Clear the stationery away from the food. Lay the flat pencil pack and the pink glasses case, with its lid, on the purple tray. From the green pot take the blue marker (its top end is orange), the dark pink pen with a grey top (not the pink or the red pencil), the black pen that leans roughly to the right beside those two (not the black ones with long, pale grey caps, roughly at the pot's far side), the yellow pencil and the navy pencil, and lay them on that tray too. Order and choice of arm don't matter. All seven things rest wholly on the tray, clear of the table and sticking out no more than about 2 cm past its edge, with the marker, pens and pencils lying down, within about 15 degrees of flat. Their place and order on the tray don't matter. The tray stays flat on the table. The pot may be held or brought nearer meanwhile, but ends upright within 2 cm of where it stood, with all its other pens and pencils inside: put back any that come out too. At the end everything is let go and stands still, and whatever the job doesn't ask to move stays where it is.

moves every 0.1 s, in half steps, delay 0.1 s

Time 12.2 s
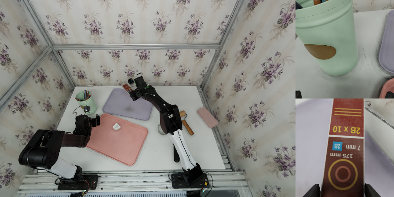C549 R474695423455574550572497570048 L402695380476535591597519518089

R464598487494476502490
R471590494497484505490
R473586497500486506490
R475586498500488506490
R476572497500488506490
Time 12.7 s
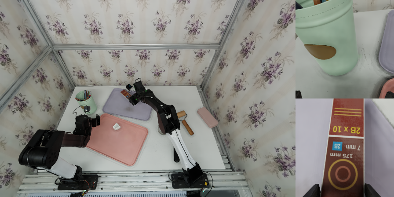C549 R472706421453576544566498575048 L402695380476535591597519518089

R475556498498488507490
R475544498498488507490
R476542497498490507490
R476538497500490506515
R477536499500490506515
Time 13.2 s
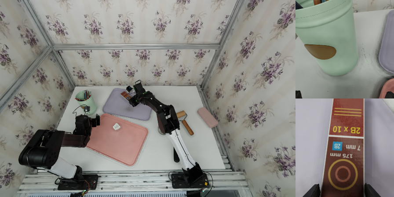C549 R471710421452576543566498575049 L402695380476535591597519518089

R480536496498490504512
R486530494497494503500
R490512495
R492492499
R500470497
